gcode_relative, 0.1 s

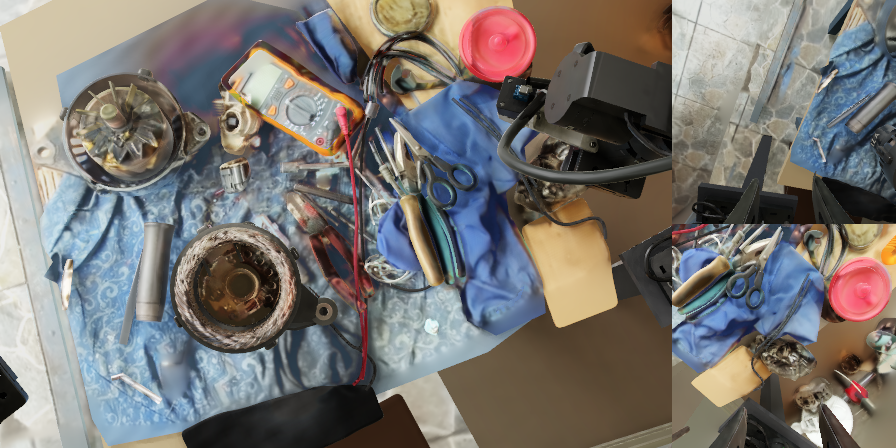R 171 -241 190, 24 8 -97, 70 -71 11, 48. L 230 359 201, 25 3 -97, 17 -99 1, 35. Camera 85 69 1036, 15 -8 -99, -47 -88 0

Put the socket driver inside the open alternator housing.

T1 G91 G1 X-5.2 Y11.0 Z-6.6 A-0.6 B0.5 C2.5 S46.4
T2 G91 G1 X-2.7 Y-4.6 Z-6.5 A-0.2 B1.1 C0.8 S34.7
